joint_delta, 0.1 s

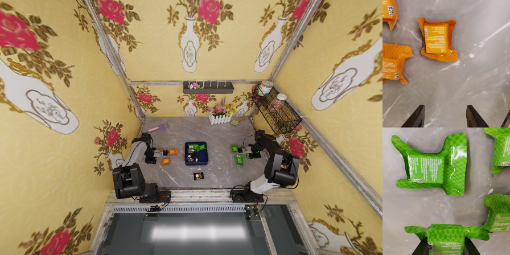R joints -18 91 61 -59 0 -102, 259 -387 69, 2 0 -100, 100 -10 2, 31. L joints 10 81 57 -67 5 93, 222 332 94, 1 -8 -100, -99 -13 0, 49. Camera -130 55 882, 64 1 -77, 0 -100 -1

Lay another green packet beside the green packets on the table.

R489528464552502479499 L500500500500500500501
